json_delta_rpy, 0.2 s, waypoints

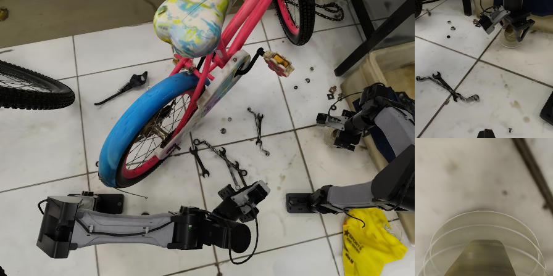R 245 -500 43, -6 -9 -99, 92 -39 -2, 92. L 60 -136 226, 59 -70 -41, -77 -64 -2, 0. Camera 51 1 874, 21 -1 -98, 0 -100 1

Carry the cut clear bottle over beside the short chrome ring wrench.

{"right": {"position": {"x": -1.1, "y": -3.8, "z": 2.0}, "rotation": {"roll": -0.3, "pitch": -1.1, "yaw": -0.5}}, "left": {"position": {"x": 2.5, "y": -3.6, "z": -22.8}, "rotation": {"roll": 0.3, "pitch": -1.0, "yaw": 2.1}}}
